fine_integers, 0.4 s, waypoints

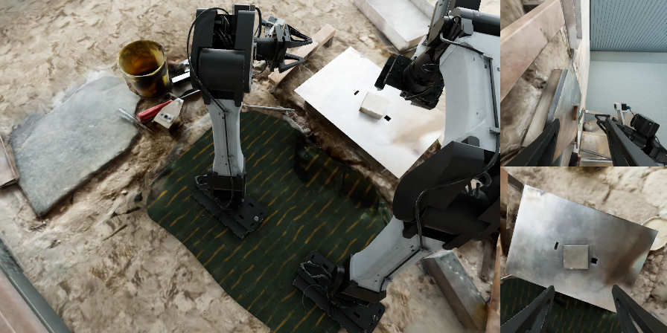R 405 -1 176, 31 12 -94, 21 -98 -5, 79. L 416 264 129, 71 -69 -14, 12 -9 99, 64. Camera -118 0 688, 29 25 -92, 65 -76 0
40499,-76,17631,-29972,-3026,-5038,7922,41627,26440,12857,16068,6936,5755,6381

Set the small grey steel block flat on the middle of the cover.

done
